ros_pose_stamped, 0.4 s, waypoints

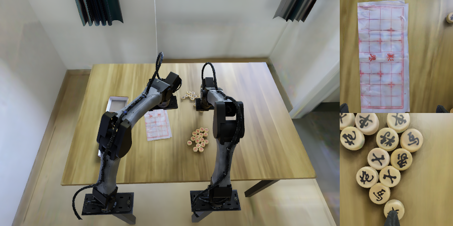R 483 -232 30, 34 0 -94, -1 -100 -1, 0. L 410 -6 156, 39 4 -92, 10 -99 0, 92. Camera -157 -13 932, 56 -3 -83, -3 -100 2
right_pose: {position: {x: 0.4833, y: -0.2322, z: 0.0304}, orientation: {x: -0.985, y: 0.004, z: -0.175, w: 0.002}}
right_gripper: {position: 0.0000}
left_pose: {position: {x: 0.4095, y: -0.0057, z: 0.1559}, orientation: {x: -0.979, y: -0.050, z: -0.198, w: 0.013}}
left_gripper: {position: 0.0920}

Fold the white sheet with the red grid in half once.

right_pose: {position: {x: 0.4811, y: -0.2330, z: 0.0186}, orientation: {x: -0.986, y: 0.004, z: -0.164, w: 0.002}}
right_gripper: {position: 0.0002}
left_pose: {position: {x: 0.4094, y: -0.0057, z: 0.1559}, orientation: {x: -0.979, y: -0.050, z: -0.198, w: 0.012}}
left_gripper: {position: 0.0931}
